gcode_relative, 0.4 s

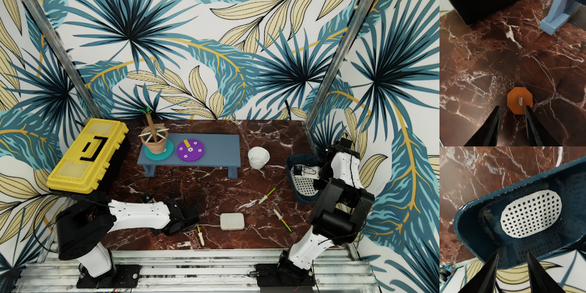R 314 -479 105, 17 -5 -98, 95 -26 18, 44. L 204 175 40, 49 49 -72, 70 -72 -1, 35. Camera -115 -56 882, 62 -2 -78, -1 -100 2

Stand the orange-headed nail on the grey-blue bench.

T1 G91 G1 X0.0 Y0.0 Z0.0 A0.0 B0.0 C0.0 S44.7
T2 G91 G1 X7.4 Y5.8 Z-8.6 A-0.2 B0.3 C-0.1 S30.5
